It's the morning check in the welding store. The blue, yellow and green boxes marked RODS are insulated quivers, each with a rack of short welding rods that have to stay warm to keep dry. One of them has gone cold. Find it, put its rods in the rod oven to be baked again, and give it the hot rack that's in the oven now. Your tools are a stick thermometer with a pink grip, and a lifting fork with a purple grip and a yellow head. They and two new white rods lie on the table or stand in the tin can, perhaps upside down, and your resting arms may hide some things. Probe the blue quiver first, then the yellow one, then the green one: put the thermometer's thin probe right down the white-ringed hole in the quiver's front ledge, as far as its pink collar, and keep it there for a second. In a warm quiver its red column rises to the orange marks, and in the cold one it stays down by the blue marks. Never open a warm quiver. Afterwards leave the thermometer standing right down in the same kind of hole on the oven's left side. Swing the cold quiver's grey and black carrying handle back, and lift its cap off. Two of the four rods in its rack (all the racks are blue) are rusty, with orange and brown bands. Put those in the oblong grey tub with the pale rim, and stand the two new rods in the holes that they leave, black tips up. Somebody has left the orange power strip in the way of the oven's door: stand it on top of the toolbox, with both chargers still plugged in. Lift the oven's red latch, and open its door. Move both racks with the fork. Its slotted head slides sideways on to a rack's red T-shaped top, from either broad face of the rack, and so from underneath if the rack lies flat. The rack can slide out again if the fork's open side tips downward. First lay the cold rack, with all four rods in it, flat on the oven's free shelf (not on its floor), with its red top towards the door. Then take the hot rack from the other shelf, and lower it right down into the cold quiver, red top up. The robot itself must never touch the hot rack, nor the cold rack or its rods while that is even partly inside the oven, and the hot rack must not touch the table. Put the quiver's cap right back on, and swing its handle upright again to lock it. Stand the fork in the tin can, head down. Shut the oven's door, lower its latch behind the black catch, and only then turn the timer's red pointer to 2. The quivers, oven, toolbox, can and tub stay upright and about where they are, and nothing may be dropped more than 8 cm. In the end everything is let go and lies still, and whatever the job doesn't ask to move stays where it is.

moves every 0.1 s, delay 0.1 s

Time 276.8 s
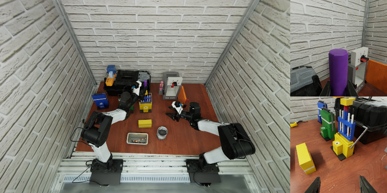C552 R543686365416529546547499588056 L503647394565486575576501434020

L502485501497501501490
L501494501497501501490
L501503501497501501490
L502507502497501501490
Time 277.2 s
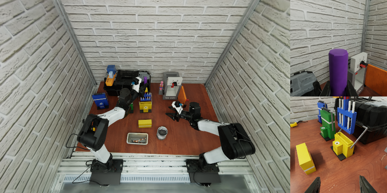C552 R543686365416529546547499588056 L503642394565487575575501434020

L503504501
L502501501
hold
hold
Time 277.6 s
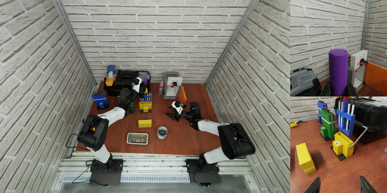C552 R543686365416529546547499588056 L503643394565489575575500434020

L502501500
L502502501
L501502501
L501502501
L501502501
L501503501
L501503501
R508483490499503499500 L503488503506503503490
R517466480498505499500 L506472505513506506490
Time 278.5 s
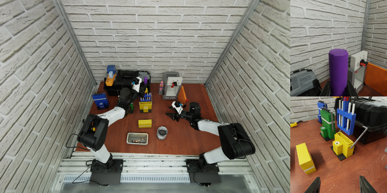C552 R543686365416529546547500588056 L503643395566488575575500434020

R521455476498507499500 L510465505518507507490
R522461478495508498500 L511468505519506508490
R519476481490508498500 L512480504517504508490
R519482485487509497500 L517489505517503508490
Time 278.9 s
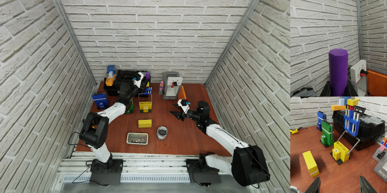C552 R549668359419526552552494585056 L507631397571479567570515430020

R520480485487510498500 L521490505518502507490
R519476487489510498500 L523488505519501505490
R519473489489511498495 L527486503520500504490
R518473491488512498495 L529486502521499503490
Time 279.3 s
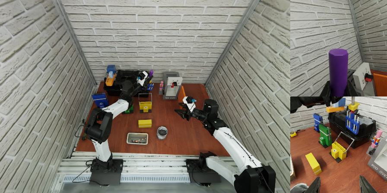C552 R554655354424530558560498580055 L514629400575473561567531432020

R518473493488512498500 L529486503521499502490
R518473495488514499500 L530488504521497501490
R518473497488515499500 L530490506521496500490
R517473498488515499500 L530491505521494500490
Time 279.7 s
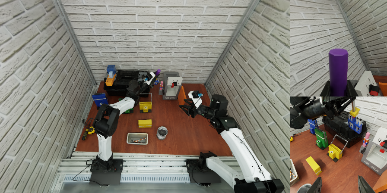C552 R559642353432535564569501572052 L525626402577464553564545438020

R517471502488516498500 L531491506520493499490
R516472505487516498500 L531492506519492498490
R516476507487516498500 L530492506518492497490
R515477510487517498500 L531495506516492496490
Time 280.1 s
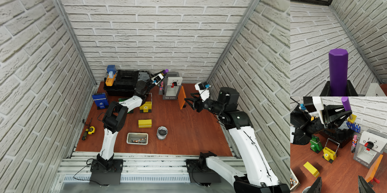C552 R563629354441538571578503562052 L536625403575455547566554448020

R514477512487518498500 L532497506515491496490
R513478513487517498500 L530498506513491496490
R513481519487518498495 L532499502512491497490
R513484524487519498495 L533499499512490499490
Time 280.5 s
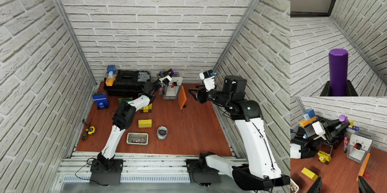C552 R566616358453544576587506550051 L548623404572444542570559459020

R512489526488518498500 L530499498511490500490
R510498532489517498500 L530499495511491503490
R508505534489515498500 L528501495510491506490
R505507534490513498500 L527503497509491508490
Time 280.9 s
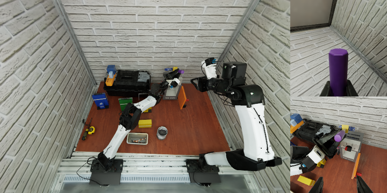C552 R569609367466551579593508535048 L558619400569436535573563472020

R503508528492511498500 L523507500506492509490
R502511521494508499500 L516512505502493508490
R501512516496506499500 L511517508499495507490
R500511516497504500500 L508518510497496506490
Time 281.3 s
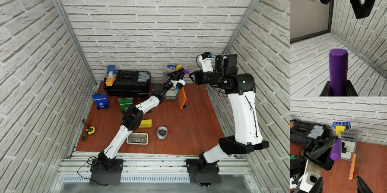C552 R569610376474556579596508526048 L563616397569435532572568483020

R498509517498503500500 L507517509496497505490
R497507517 L506515509496498504490
R497506516 L506515508496498504490
R496505515500502500500 L505513507496498503490
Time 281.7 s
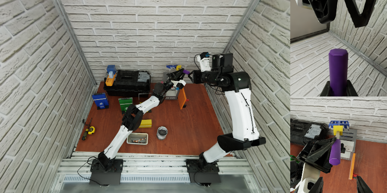C552 R569612379476559577597508523048 L564618398570437534570569484020

R496504515 L504511506497499502490
R496503515 L502507504
R497502513 L501505502
R497500511
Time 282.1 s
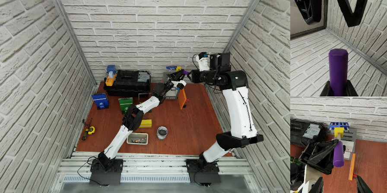C552 R569614381477560577597508522048 L565621399571440536568571482020

R497499509 L499497499
R497499509 L499497498
R497499509 L499497498
R497500509 L499497498
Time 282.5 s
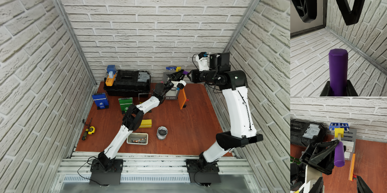C552 R569614381477559577597508522048 L565621400571440536569571482020

R497500508 L499497498
R498500505 L500497498
R499500503 L499497498
L499497498
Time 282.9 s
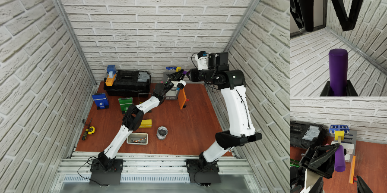C552 R568613383477558578597508522048 L565621400571440536569571482020

L499498499
L499497499
L499497499
L499498499
R500504502 L499498499
R500507506498500500500 L499498499
R499511509
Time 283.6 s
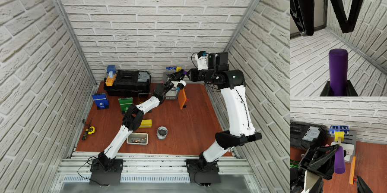C552 R568613384477558578597508522048 L565621399571440536569570483020

R499514511496500500500
R500510508
R502506504
R502501500
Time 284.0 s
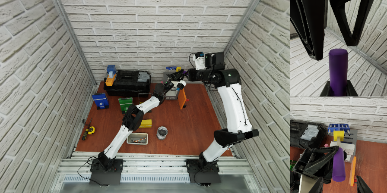C552 R568617387478560576597508522048 L565621399571439536569570483020

R503498498
R502498498
R503498498
R502498498
R501498498
R499498497
R498498497501500499500
R497502502
R497504506
R497506508
R497508509
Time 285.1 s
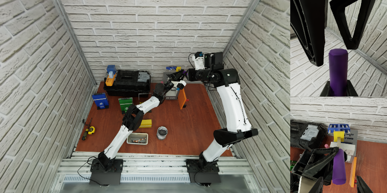C552 R567617388478560577597509522048 L565621399571439536569570483020

R496510510
R496511511
R495513512
R496514511
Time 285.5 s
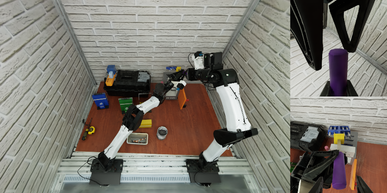C552 R567617389477559578597509522048 L565621399571439536569570483020

R498514510498500500500
R500512508
R500510506
R499508505
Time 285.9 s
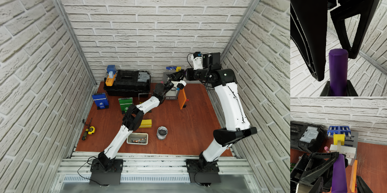C552 R567619390477559578597509522048 L565621399571439536569570483020

R499508504498500500460
R499509504498500500460
R499508504498500500473
R499508504498500500482
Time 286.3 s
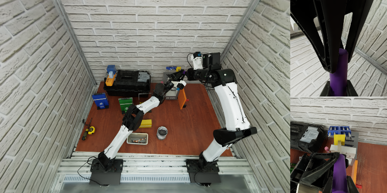C552 R566619391477559578597509522019 L565621399571439536569570483020

R499508504498500500482
R500508504498500500482
R500507503
R500506502 L501498498
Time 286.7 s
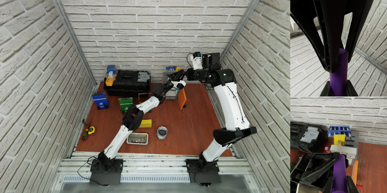C552 R566619391477559577597510522020 L565622400571440536569571483020

R500505501 L501497498
R500505501 L501497498
R500504501 L501496497
R500504501 L501496497
R500504501 L501496497
R500504500 L500496497
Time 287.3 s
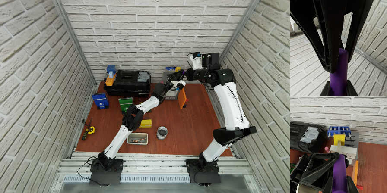C552 R566620392476559577597510522020 L565622400572441537568571482020

R500503500 L500496497
R501503500 L500495497
R501503500 L500495497
R500503500 L500496497
R500503500 L500496497
R500503500 L500496497
R500503500 L500496497
R500503500 L500496497
R500502499 L500496497
R501502499 L500495497
R500502499 L500495497
R500502499 L500495497501500499516
R500502499 L500495497501500499516
R501502499 L500496497501500499514
R502493496 L496503506
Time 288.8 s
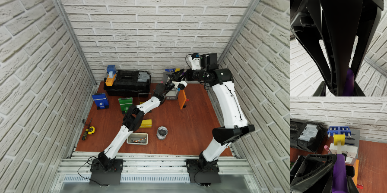C552 R566623393477562575597509522020 L566620398571439535569570482035

R500489495503500501490 L492503508
R500489496503500501490 L493503507
R501490496503500501490 L494503506
R501490496503500501490 L495503505
R501490496503500501490 L496503505
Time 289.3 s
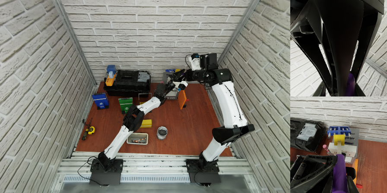C552 R566623393477562575597509522020 L567620397571439535569570482035

R500491497 L496504506
R501493499 L497506507
R501494500 L498507508498498502500
R502494500 L499506508497498502500
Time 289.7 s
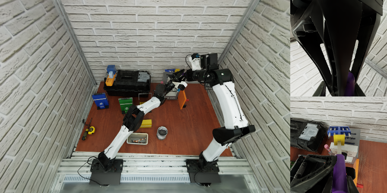C552 R566623392476562575597510523020 L566620396571437533570570483035

R502493500 L499505508497498502500
R502493500 L500505508497498502500
R501493499 L500505508497498502500
R501493500 L500505508497498502500
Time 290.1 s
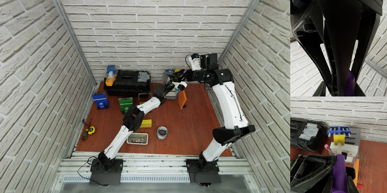C552 R566623392476562575597510523020 L566620396571437533570570483035

R501494500 L500505508497499502500
R501494500 L500505506
R501495500 L501504504
R501496500 L502503501
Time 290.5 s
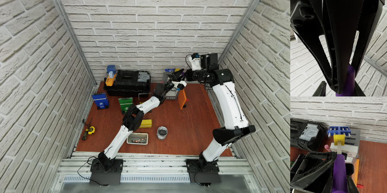C552 R566622392476561575597510523020 L565620398571439535569570483035

R501497500 L503502499
L503501497
L503501497
L503501497
L503501497
L503501497
L503501497
L503501497
L503501497
L503501497500501500519
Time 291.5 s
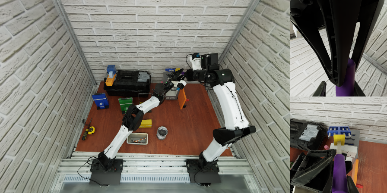C552 R566622391477561576597509522020 L565621399571439536569570483035

L503501497500501500519
L502501498500501500511
R498499500 L502501498
R498499500 L501501499
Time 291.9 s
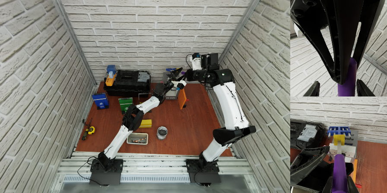C552 R567622392478561576597508521020 L565621399571439536569570483053

R498499500
R498499500
R498499500
R498499500 L491511494
L481520489
L472527484500500500500
L476512486503500498500
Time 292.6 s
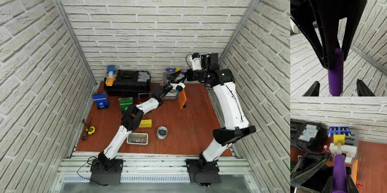C552 R566622391477561576597509522020 L563628398573443538567571480054

L474507484497499497500
L475508481490499498500
L475516479483498499500
L476516481480497498500
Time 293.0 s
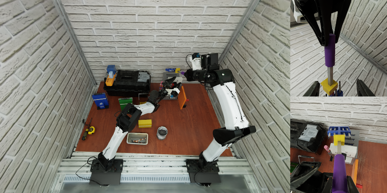C552 R566622391477561576597509522020 L554637392574450546565571472054

L480520483478497498500
L483526483476497499500
R494498487502498501490 L485528486476498500500
R488497473504496502490 L486529490477497501500
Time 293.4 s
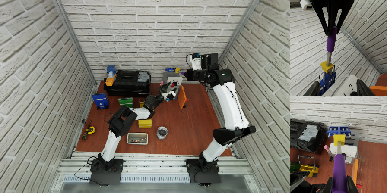C552 R566621391477560576597509522020 L548643385572462558566563459054

R486497467504495502490 L489526494480498501500
R481497464505494503490 L490527493480498502500
R478500467506493504490 L490530491480498503500
R479509473504494503490 L492529490481498503500
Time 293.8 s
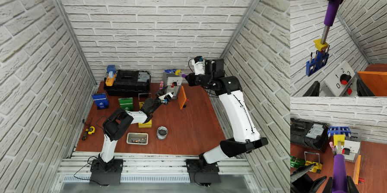C552 R564619379472556578596510527020 L543648383571473565567555450054

R479516473503495504490 L491529490481498503500
R479520474503495505490 L491530490480499503500
R482521478502496504490 L491530490481499503500
R486525480503497504490 L491531489480499503500
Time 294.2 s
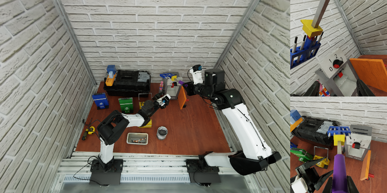C552 R558623367464552578593512534020 L540655379570486570567547442054

R488528482504497504490 L491532488479499503500
R490531484503498503490 L491532488481499503500
R493532485503499501490 L490532488480499503500
R495532487505500499490 L490534487479499503500
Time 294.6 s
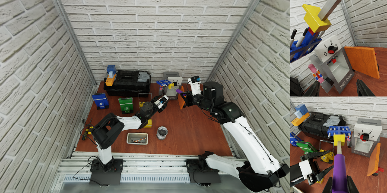C552 R556631358459549577591515539020 L536661376569500573567537436054

R497532489505501498490 L491533488481499504500
R501536489505502496490 L491533486480499504500
R504537491506504495490 L490535486479499504500
R505536492505504494490 L490533486480499504500
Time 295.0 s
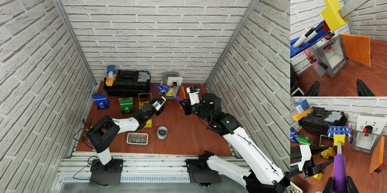C552 R556641352459546579591512541020 L532668372567515573568526432054

R506538493506507493490 L490534485480499504500
R507539495507509493490 L489535484479499504500
R508538496506510493490 L489534485481500504500
R509539497506513495490 L489535484480500504500
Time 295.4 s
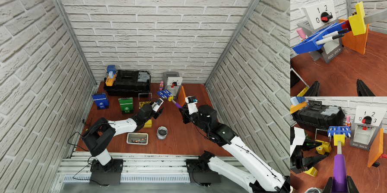C552 R557653346463544582592505539020 L528675368565529570570514430054

R510539499507516496490 L488535483479500504500
R509538499507516498490 L490533483480501503500
R511539499507519499490 L493525487485501502500
R512538500508522500490 L496518492491501502500
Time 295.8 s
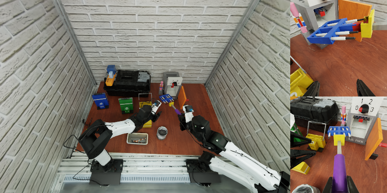C552 R558666343472542586595499531020 L525682364563542565570504429054

R512535500508521501490 L498513495495502501500
R513535505508522501490 L499509497497502501500
R514532510509522501490 L500507497498502501500
R513529511508521502490 L500506498
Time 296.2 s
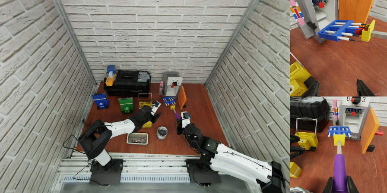C552 R558677342484536592598498518020 L524684363563546563571501429054

R511521508507516501490 L500505499
R510509511506512501490 L500504499
R508500513505508502490 L500503500
R508502514503506500490 L500503500
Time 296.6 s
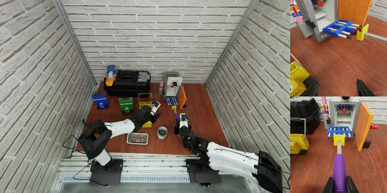C552 R559683345494531595600499507020 L524685363563547562570500429054

R508507513501505497490 L500503500
R504508510500503496490 L500503500
R502509509499501496490 L500503500
R502508508499501496490 L500503500
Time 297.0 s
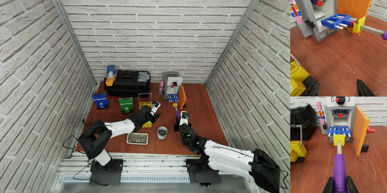C552 R560682349497529596600501503020 L524685362563547562570500428054

R503507509499501496490 L500502500
R502507507499501496490 L500502500
R501506505499501496490 L500502500
R501505502500501497490
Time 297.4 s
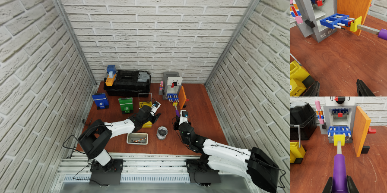C552 R560683352497529596600501503020 L524685362563547562570500428054

R501504501500501497490
R502505501499502497490
R503506501499502496490
R503506500499502496490
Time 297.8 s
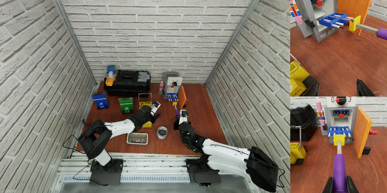C552 R560683352497529596600501503020 L524685362563547562570500428054

R503503500499502497490
R503501500
R502501500
hold
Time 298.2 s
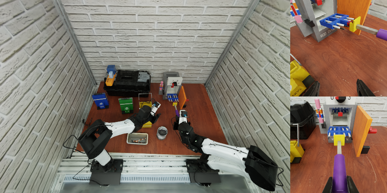C552 R560684352498530596600499502020 L524685362563547561570500428054

hold
hold
hold
hold
